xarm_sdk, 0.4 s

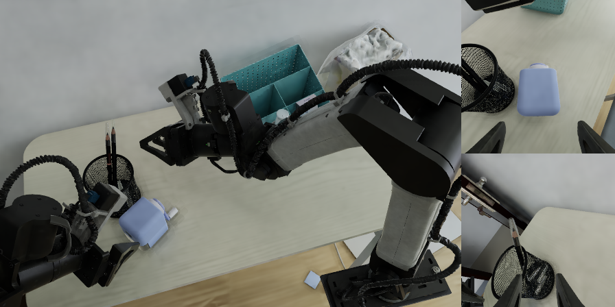R 317 40 122, 42 84 -35, 59 -54 -60, 35. L 164 122 98, 44 -60 -67, -81 -59 0, 74. Camera -119 1 739, 52 -13 -85, -23 -97 1
right.set_servo_cartesian([316.6, 40.1, 121.9, -120.0, -46.3, -3.8])
right.set_gripper_position(314)
left.set_servo_cartesian([164.2, 121.9, 98.4, 179.8, -47.9, -53.6])
left.set_gripper_position(668)

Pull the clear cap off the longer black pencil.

right.set_servo_cartesian([323.6, 66.2, 141.2, -112.9, -48.9, -7.2])
right.set_gripper_position(308)
left.set_servo_cartesian([168.3, 119.4, 102.9, 180.0, -49.7, -53.0])
left.set_gripper_position(658)
